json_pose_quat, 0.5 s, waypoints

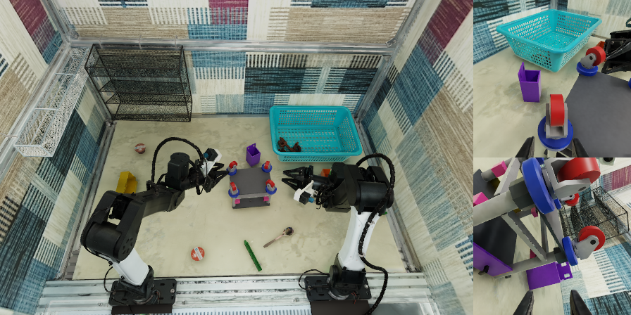R 363 -172 95, 28 96 -3, 38 -8 92, 31. L 365 57 145, 48 -82 -32, -85 -52 4, 30. Camera -168 33 982, 57 -3 -82, -2 -100 1
{"right": {"position": [0.363, -0.172, 0.095], "rotation": [0.038, -0.239, -0.678, -0.694], "gripper": 0.031}, "left": {"position": [0.365, 0.057, 0.145], "rotation": [0.299, 0.712, -0.388, 0.503], "gripper": 0.030}}

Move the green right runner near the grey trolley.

{"right": {"position": [0.351, -0.217, 0.105], "rotation": [0.150, -0.534, -0.546, -0.627], "gripper": 0.032}}
